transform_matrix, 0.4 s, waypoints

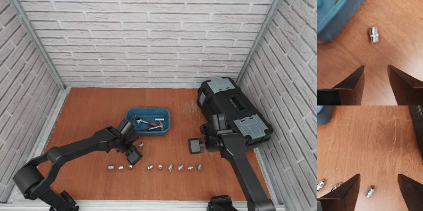R 251 -274 154, 43 5 -90, 12 -99 0, 48. L 280 68 56, 30 -27 -92, -76 -65 -5, 29. Camera -115 -58 883, 63 -1 -78, 0 -100 1
right matrix: 0.895 0.123 0.430 0.251 0.110 -0.992 0.054 -0.274 0.433 -0.001 -0.901 0.154; gripper: 0.048
left matrix: 0.582 -0.757 0.296 0.280 -0.708 -0.651 -0.274 0.068 0.400 -0.050 -0.915 0.056; gripper: 0.029

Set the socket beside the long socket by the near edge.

right matrix: 0.895 0.123 0.429 0.251 0.111 -0.992 0.054 -0.274 0.433 -0.001 -0.901 0.154; gripper: 0.049
left matrix: 0.656 -0.661 0.364 0.299 -0.570 -0.750 -0.335 0.042 0.494 0.012 -0.869 0.059
